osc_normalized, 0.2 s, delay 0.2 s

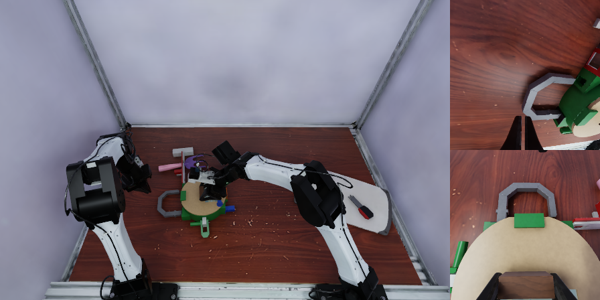R 325 149 75, -8 70 -71, 99 10 -1, 46. L 335 352 77, -4 -26 -97, 36 -90 22, 5. Camera -155 47 862, 66 2 -75, 1 -100 -2

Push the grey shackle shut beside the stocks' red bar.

[0.006, -0.027, -0.004, -0.001, 0.000, 0.019, 1.00, 0.000, 0.000, 0.000, 0.000, 0.000, 0.000, 0.91]
